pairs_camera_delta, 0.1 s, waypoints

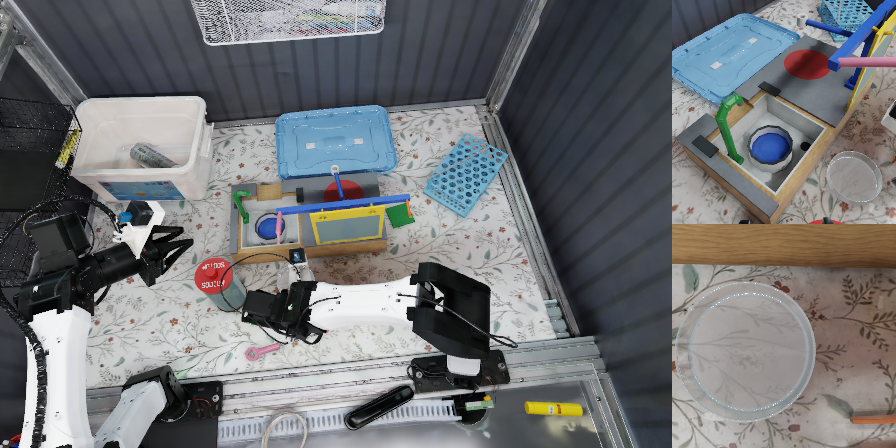R -67 160 882, -2 -5 100, 99 -12 1, 40. L -284 26 737, 69 -34 64, 67 64 -38, 30. Camera 923, -2 -46 -89

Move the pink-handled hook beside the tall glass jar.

R: position x=-17 y=+13 z=-15 rotation rx=-0.2 ry=-11.2 rz=-16.4 grip=+1 | L: position x=-9 y=-5 z=-1 rotation rx=+1.2 ry=-2.2 rz=-2.4 grip=+1
